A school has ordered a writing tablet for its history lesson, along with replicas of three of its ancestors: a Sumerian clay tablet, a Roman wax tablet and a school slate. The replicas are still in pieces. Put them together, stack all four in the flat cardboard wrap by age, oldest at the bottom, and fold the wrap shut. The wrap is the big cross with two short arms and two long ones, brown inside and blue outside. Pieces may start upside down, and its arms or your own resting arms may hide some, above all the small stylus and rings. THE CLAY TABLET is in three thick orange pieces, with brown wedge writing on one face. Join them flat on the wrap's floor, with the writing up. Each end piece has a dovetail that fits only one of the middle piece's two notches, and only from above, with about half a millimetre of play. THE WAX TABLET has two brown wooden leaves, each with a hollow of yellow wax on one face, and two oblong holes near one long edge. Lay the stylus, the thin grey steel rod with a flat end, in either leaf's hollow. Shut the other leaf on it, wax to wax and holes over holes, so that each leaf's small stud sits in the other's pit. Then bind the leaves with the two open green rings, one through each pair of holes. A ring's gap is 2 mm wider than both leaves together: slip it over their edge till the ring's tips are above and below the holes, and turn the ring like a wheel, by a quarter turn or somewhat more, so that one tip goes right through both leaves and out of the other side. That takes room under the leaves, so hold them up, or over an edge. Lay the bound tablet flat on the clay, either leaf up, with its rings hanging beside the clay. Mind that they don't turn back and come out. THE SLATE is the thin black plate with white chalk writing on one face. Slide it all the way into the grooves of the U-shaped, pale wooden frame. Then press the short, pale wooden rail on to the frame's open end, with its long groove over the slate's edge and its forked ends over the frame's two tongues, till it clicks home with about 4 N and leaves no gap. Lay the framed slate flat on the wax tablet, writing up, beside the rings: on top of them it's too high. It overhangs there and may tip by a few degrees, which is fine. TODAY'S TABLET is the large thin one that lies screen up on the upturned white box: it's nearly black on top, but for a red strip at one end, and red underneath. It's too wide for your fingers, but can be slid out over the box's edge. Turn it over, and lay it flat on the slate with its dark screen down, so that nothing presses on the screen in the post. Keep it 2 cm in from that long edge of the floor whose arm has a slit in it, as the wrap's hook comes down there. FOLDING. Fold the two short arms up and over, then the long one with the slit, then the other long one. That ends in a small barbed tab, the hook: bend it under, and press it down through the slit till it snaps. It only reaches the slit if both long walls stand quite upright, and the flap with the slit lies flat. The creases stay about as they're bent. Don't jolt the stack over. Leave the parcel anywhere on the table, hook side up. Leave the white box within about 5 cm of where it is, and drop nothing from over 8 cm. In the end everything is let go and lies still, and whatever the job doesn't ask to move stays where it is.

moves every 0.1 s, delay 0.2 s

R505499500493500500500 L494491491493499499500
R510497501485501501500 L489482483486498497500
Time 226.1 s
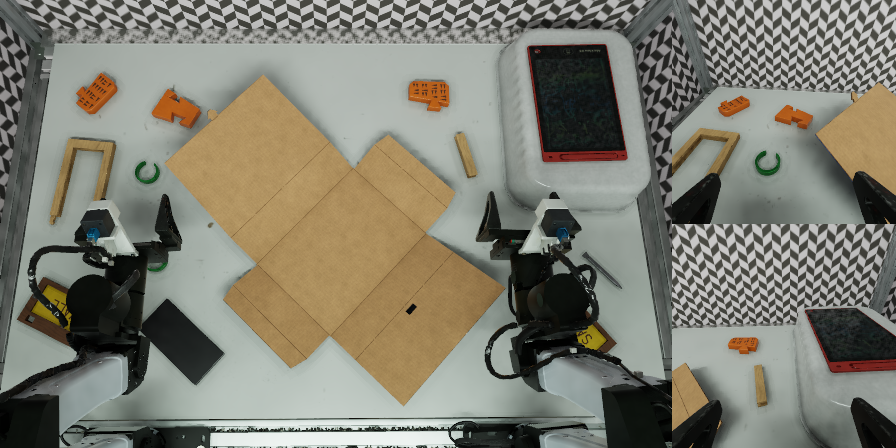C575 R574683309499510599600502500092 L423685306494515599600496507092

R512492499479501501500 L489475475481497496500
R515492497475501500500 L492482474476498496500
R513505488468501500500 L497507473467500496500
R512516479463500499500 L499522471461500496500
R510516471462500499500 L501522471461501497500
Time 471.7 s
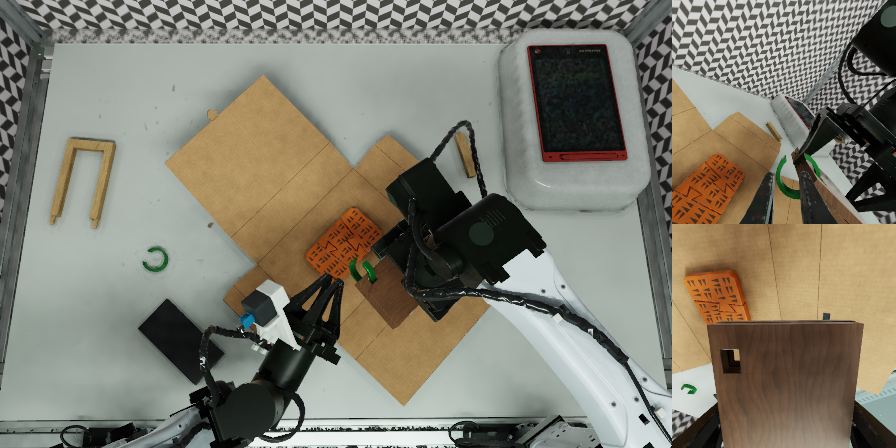C575 R525677273479598494566509425080 L498665274546500589571441463017

L462532511483486505500
L460536509481485505500
L456538506478483505500
L464530504483486504500
L462528502482485505505
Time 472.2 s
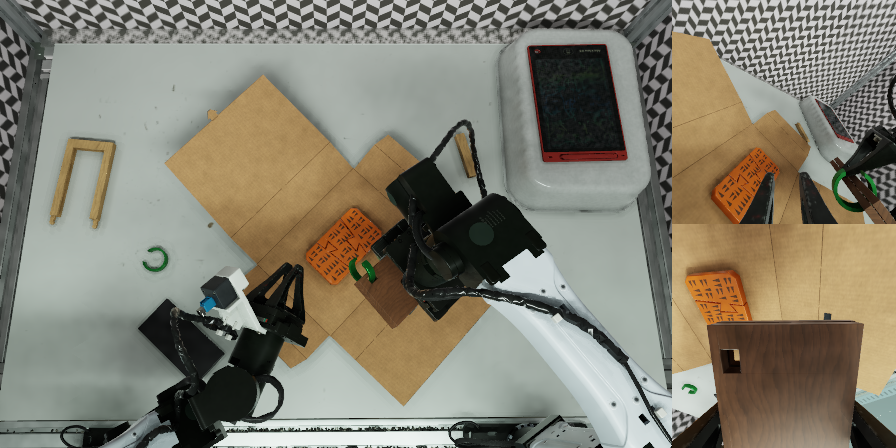C575 R525677273479598494566510425080 L485672278533516593575436484017

L462528500480484506505
L457524500478481507500
L455520498478480507500
L454520497477479509500
L452521495476479511500
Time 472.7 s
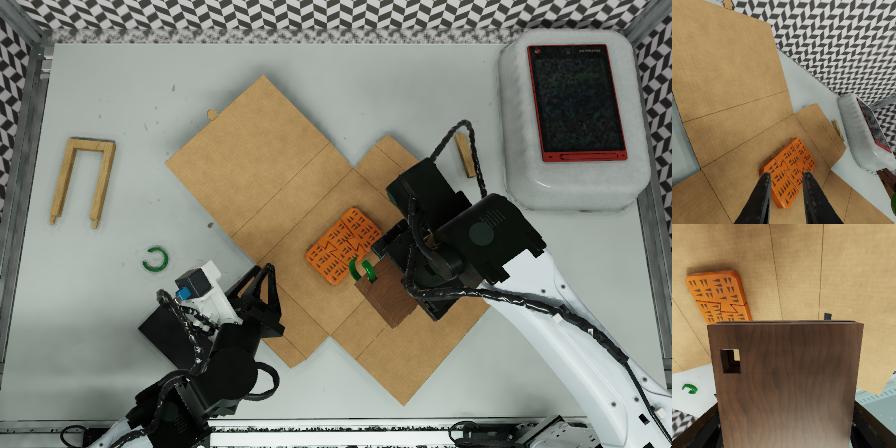C575 R525677273479598494566510425080 L474679279519538591577437510021

L453518494477479512500
L454517494477479513500
L456518494477479513505
L456516494477479513505
L457514495478479512500
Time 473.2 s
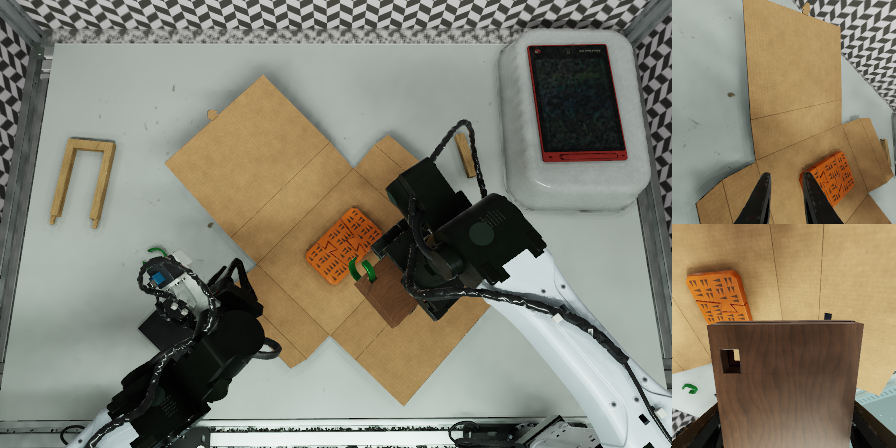C575 R525677273479598494566510425080 L461684280495561579575450543024

L458512496479479512500
L459512498479479511500
L460511498479479511500
L460512499480479510500
L461513499480480510500
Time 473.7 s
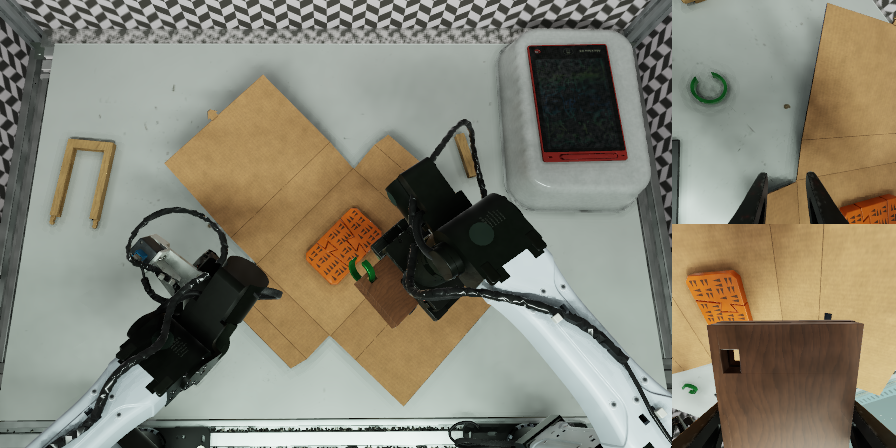C575 R525677273479598494566510425080 L449689283472577557564471571026

L461516499481481509500
L464515498483483509500
L468513497485486508500
L476506494489490507500
L480504493492494506500
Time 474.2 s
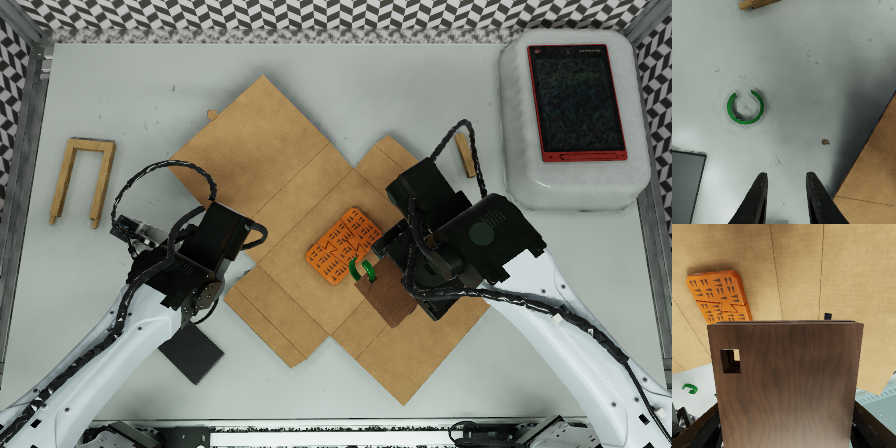C575 R525677273479598494566510425080 L439696288458585532547489588026

L482503492494496506500
L483504493494496506500
L483506494494497506500
L484506495495497506500
L485505496496498506500
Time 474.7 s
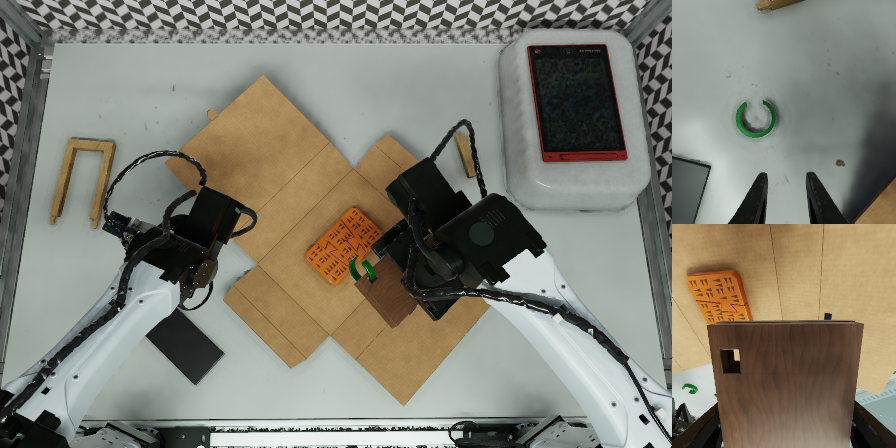C575 R525677273479598494566510425080 L435699288456586526541494591026

L485505495496498506500
L485506493495499506500
L486504492495499507500
L487503490494500507500
L488502489494500507500
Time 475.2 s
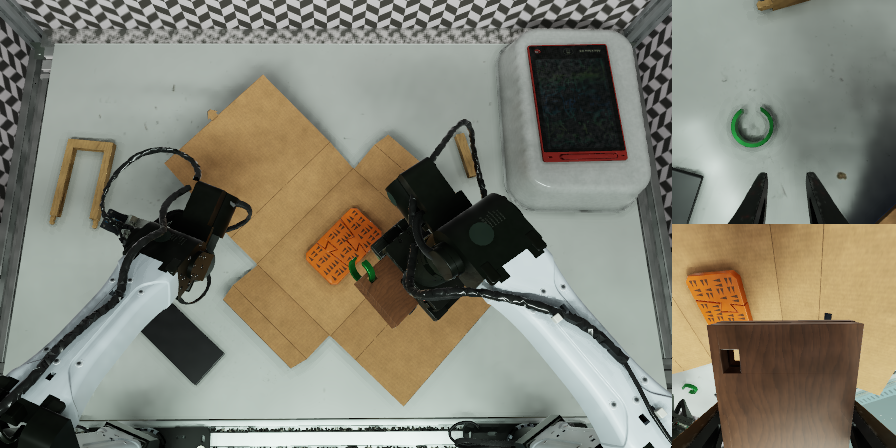C575 R525677273479598494566510425080 L434701290457586526540493592026

L488501489495500507500
L488501489495499507500
L488501489495499507500
L488501489495499507500
L488501489495499507500
L488501489495499507500
L488501489495499507500
L488501489495499507500
L488500489495499507500
L490500490496499506500
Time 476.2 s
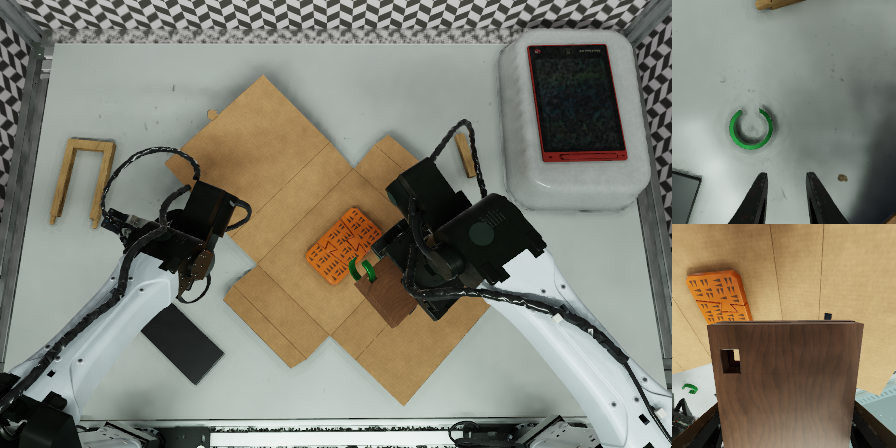C575 R525677273479598494566510425080 L433702290456586525540494591026

L492499493497500504500
L494499496498500503500
L495498497499500503500
L495498497
L495498497
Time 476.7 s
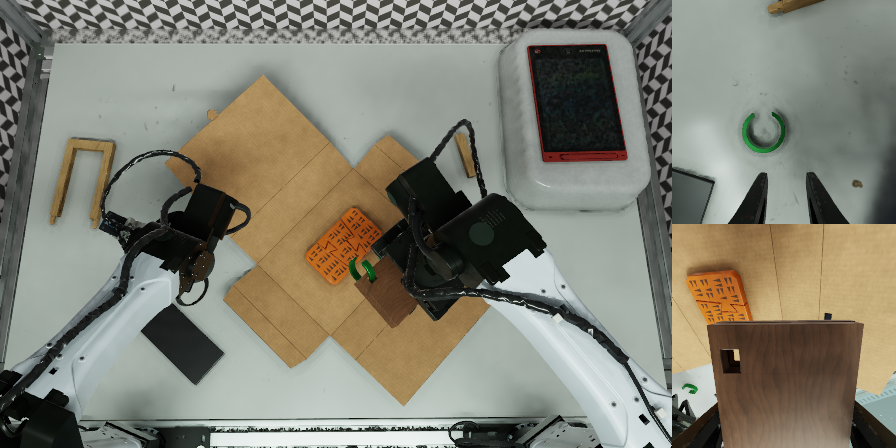C575 R525677273479598494566510425080 L432702288453586522540498592026

L495498497
L496498498
L496498498
L496498498
L497498498
L497498498
L497498498
L497498498
L497498498
L497498498
L498498498
L498498499
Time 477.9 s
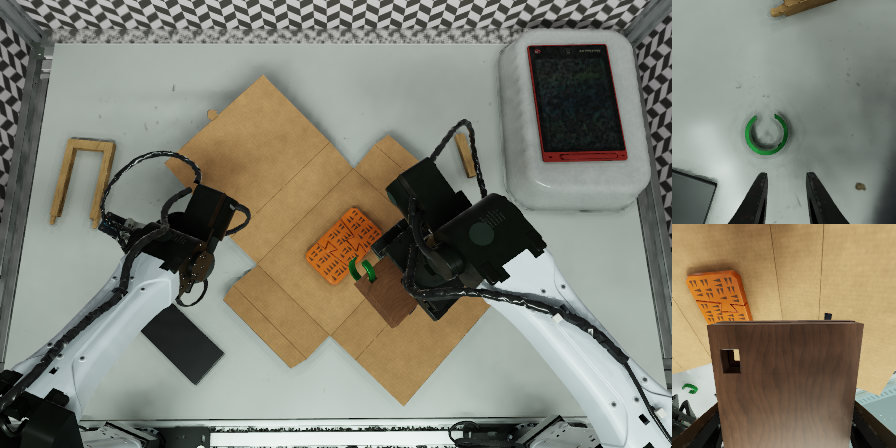C575 R525677273479598494566510425080 L431702287452585522540499592026

L499498500
hold
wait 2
L494507503500499500500
L489514506
L488518507
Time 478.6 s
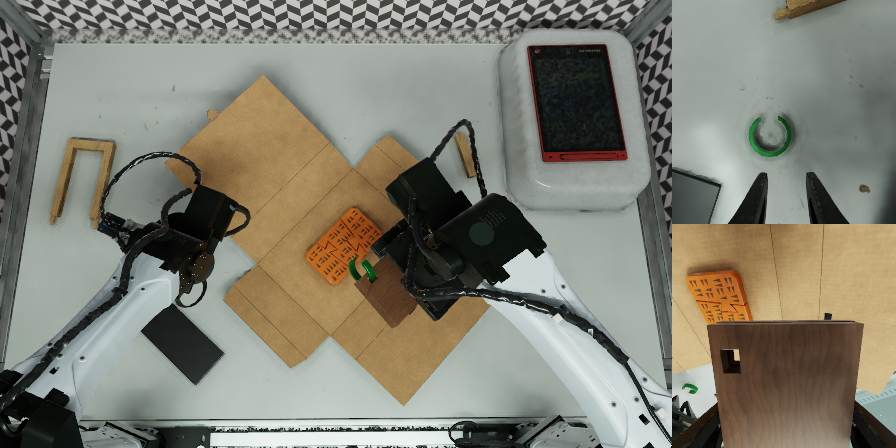C575 R525677273479598494566510425080 L430702287451585521540500592026

L491519509
L496517511
L497514512
L498512511
L499511509
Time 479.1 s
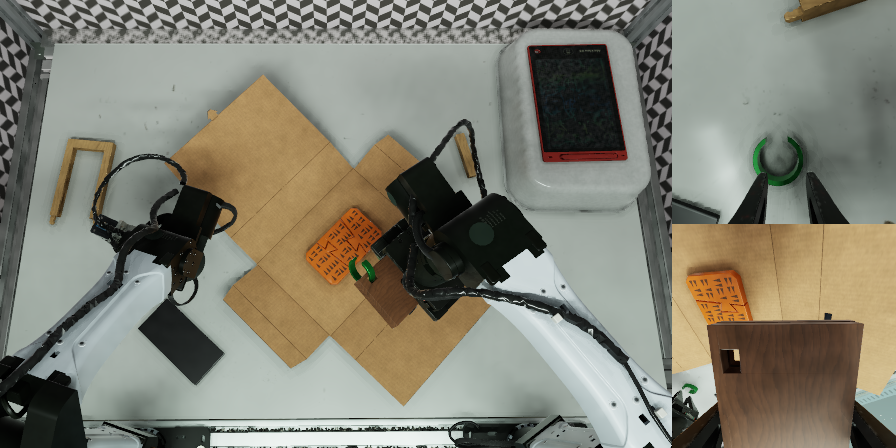C575 R525677273479598494566510425080 L425708288450585519538502592026

L499510508
L499511507
L498511508
L499510507
L501508507
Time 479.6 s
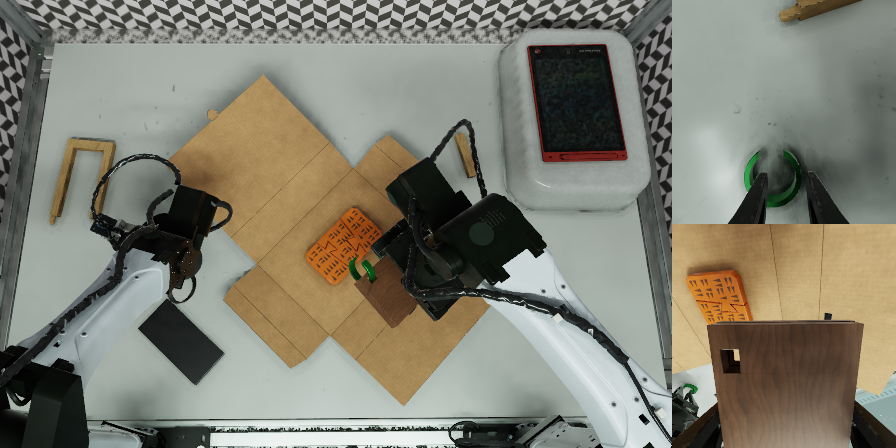C575 R525677273479598494566510425080 L424711289450585519539501592026

L502506506
L502504505
L502504504
L502504503
L502504503
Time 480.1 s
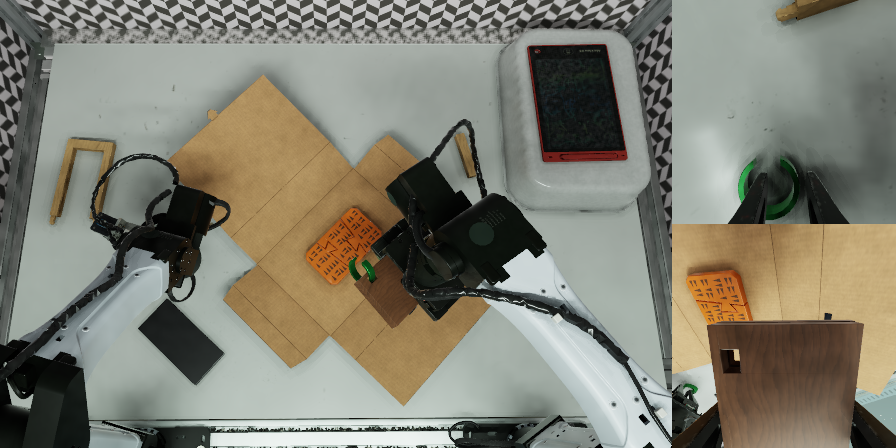C575 R525677273479598494566510425080 L423712290451585520539501592026

L502504503
L502504504
L502504504
L502504504
L502504504
L502504504
L502503503
L502502502
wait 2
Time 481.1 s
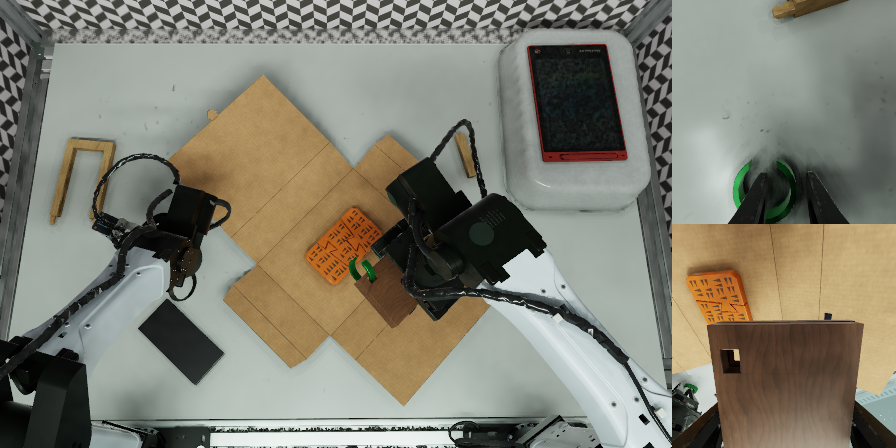C575 R525677273479598494566510425080 L423712290451585521539500592026

hold
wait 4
L501500500500499499474
L501500500500499499474
L501500500500499499490
L501501500500499499493
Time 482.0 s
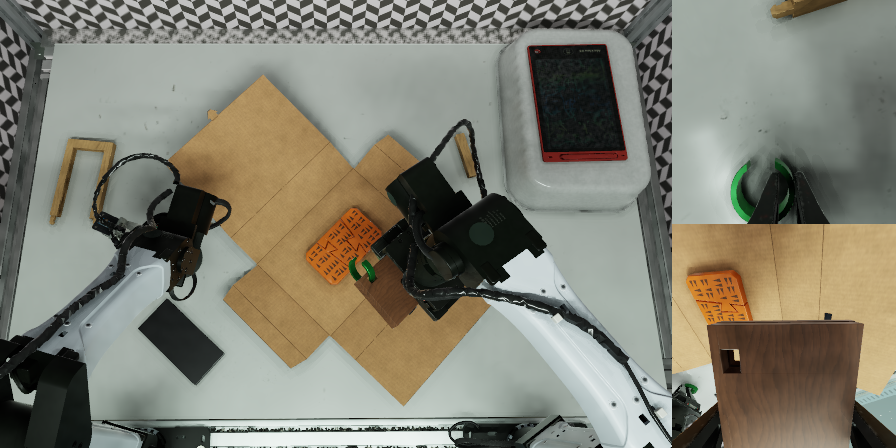C575 R525677273479598494566510425080 L423712290451584521539500592007

L501501500500499499494
L501501500500500499494
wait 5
R500500500501492501490
R500501500501484503490
R500501500502477504490 L501490499
R500501501503474505490 L501479499
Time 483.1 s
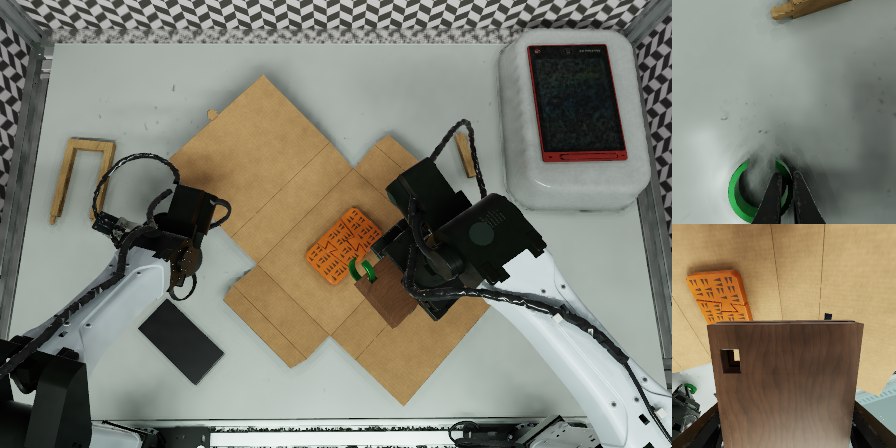C575 R525677273478597494569511429080 L423712290451584521539500592007

R501502501503473505490 L505465501502503498494
R500502501503472506490 L509451503504507497494
R500502500502479504490 L509454505505507497494
R500502500502478505490 L513467505507512496494
R499502500503476505490 L518481503508517496494
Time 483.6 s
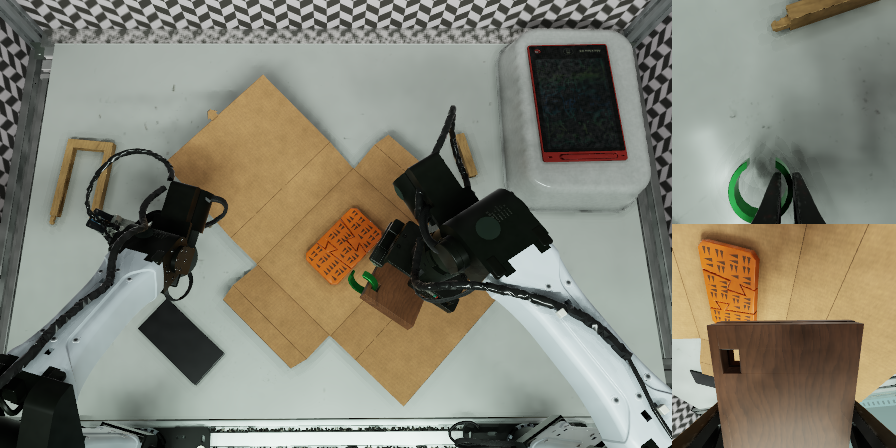C575 R525677274474596491586519452080 L424704291454585525541496591007

R500502500503474506490 L524488502510521496494
R500502500504472507490 L528487505514523495494
R499501500504472508490 L532484509517523495494
R499501500504471508490 L534481511519522495494
R499502500505471508490 L537478510521522494494
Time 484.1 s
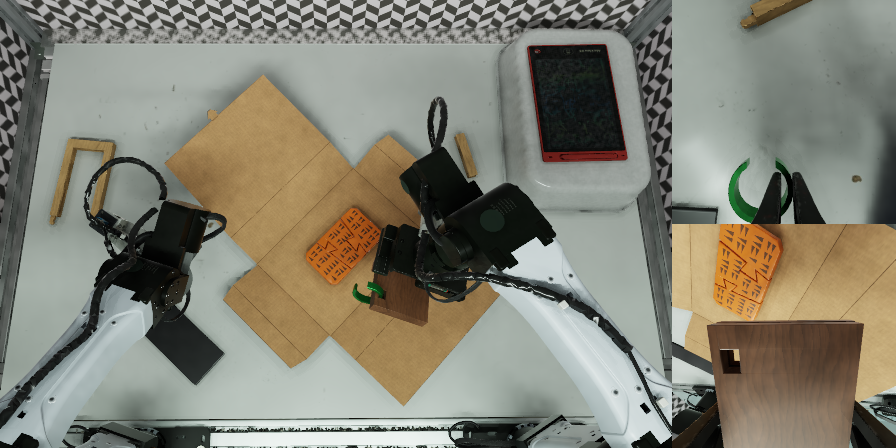C575 R525677274471595489594526479080 L431701289465584540560487579007

R499501499505471508490 L538476508522521494494
R499501499506471509490 L541474504523520493494
R498501499506472509490 L544471501524519491494
R498501499505473510490 L546470498524517489494
R498502500505473509490 L547469495523515488494
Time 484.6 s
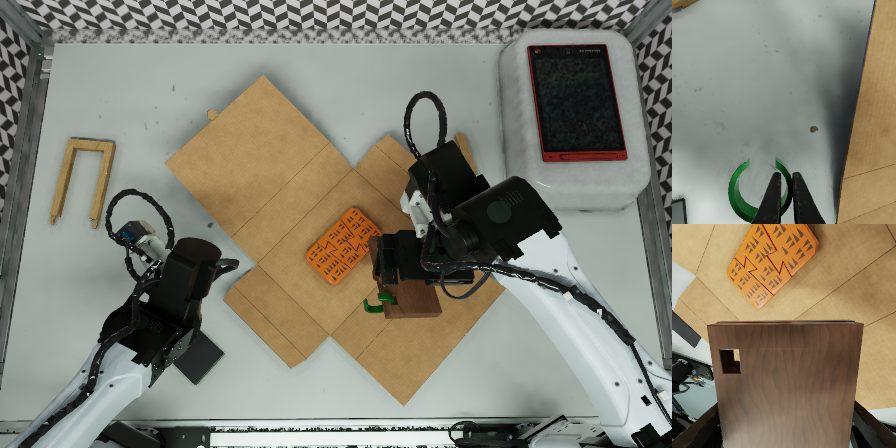C575 R525677275467593486593535512080 L444698286484575564577469556007

R498502499503479508490 L537472499519510489494
R498501499504480508490 L536472497517508488494
R498499499504480508490 L535472494517506487494
R498500499504482508490 L534473492516506487494
R498500499504482508490 L536472490515505485494
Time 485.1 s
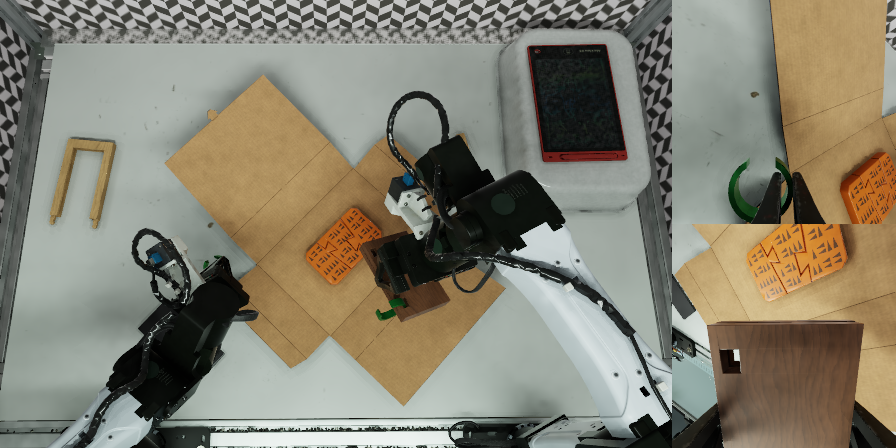C575 R525677275464592483584540538080 L460694281505564577582453534007

R497500499504482508490 L536471491515504484494
R497500499504482508490 L539471489514505483494
R497501499504482509490 L539472489513506483494
R498500499504482509490 L540471489513506483494
R498500499504482509490 L541471488512507484494
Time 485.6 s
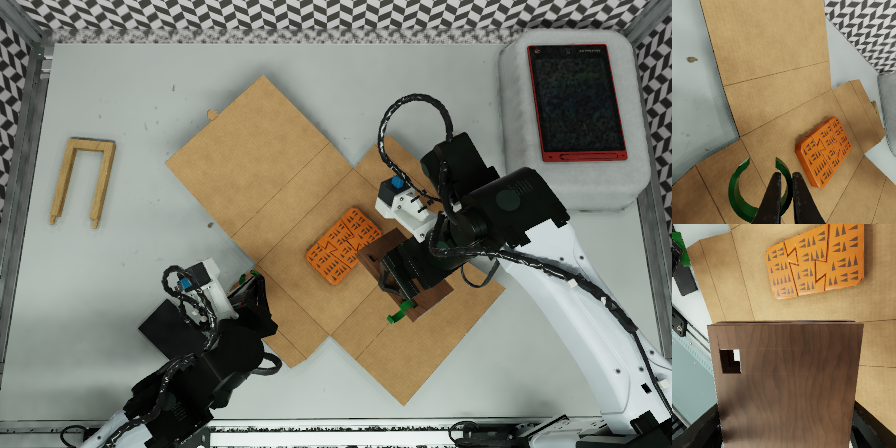C575 R525677276461590482571542556080 L475690274523553581578440517007

R497500499504482509490 L543474488512508486494
R497500498504481509490 L543474488512509487494
R497500498504482509490 L542475489512509488494
R497499499505481510490 L542474488514511489494
R497498499506480511490 L544473488516513491494
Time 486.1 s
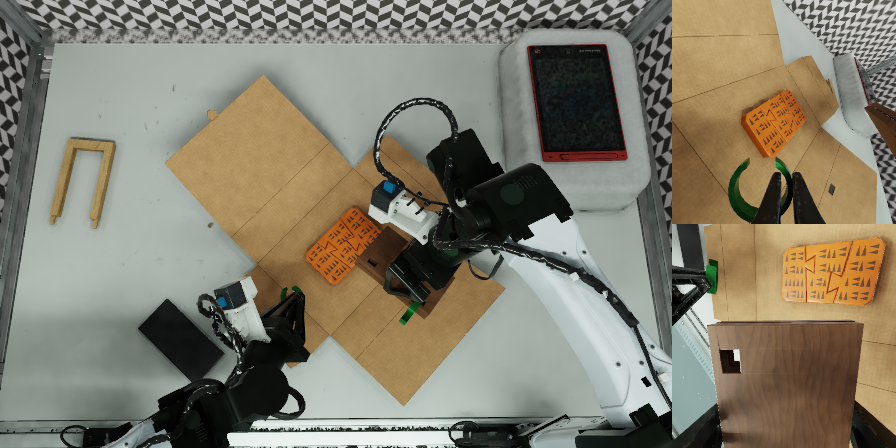C575 R526677276458589480555542572080 L492687268540543581573431500007

R497498499505483510490 L537473491515511492494
R497498498506481511490 L538471490517512493494
R496498498507479512490 L541469489519514493494
R496498499508477513490 L542470487522516494494
R496498499509476513490 L541469487524516495494
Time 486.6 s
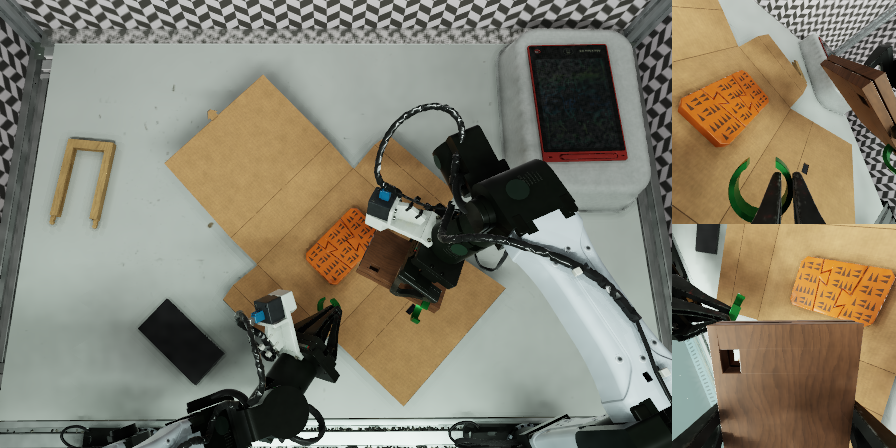C575 R526676277455587480534538586080 L505686263554532578570432479007

R497498499509476514490 L537464488526516494494
R497497499510475514490 L534462488528515494494
R496496499510476515490 L529459491529514494494
R496496499511476515490 L526457492529513495494
R496496498509479513490 L521454496523510493494
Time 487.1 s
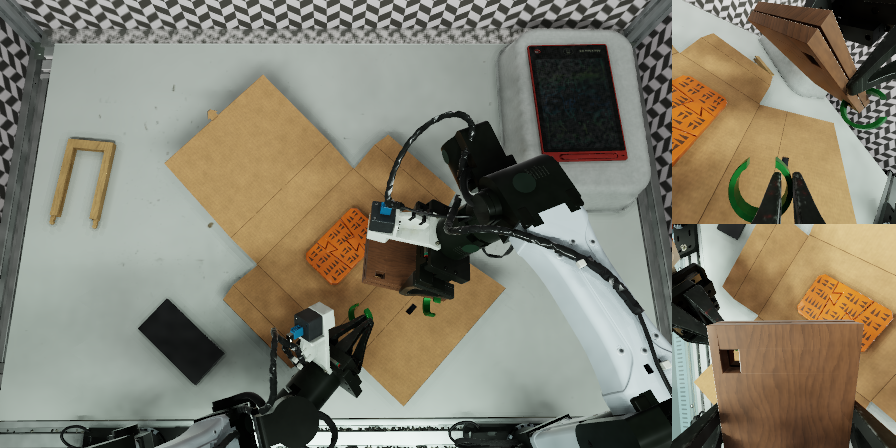C575 R526676278450584478504527596080 L516687260566517573568446451007

R496497498507483511490 L517454500517507492494
R496497497504487510490 L514457501512505491494
R496497497503489509490 L511463503509503492494
R497497497502490508490 L509466503507503493494
R497498497500493507490 L508468502506503492494
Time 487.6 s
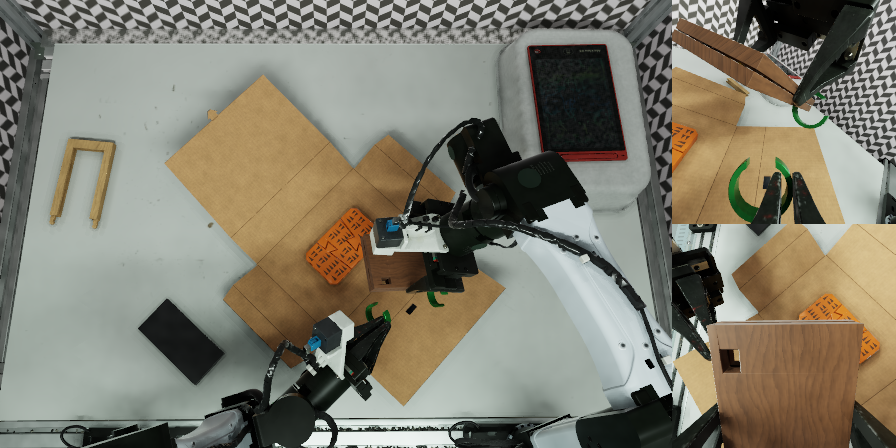C575 R526675279447582478482515597080 L521681259572506569564456437007

R497498497503489509490 L506470501505502492494
R497497497505485511490 L506473499504502493494
R497496498508482513490 L505473499504502493494
R497496498510480514490 L506473499504502492494
R497496497506485512490 L505473499504502492494
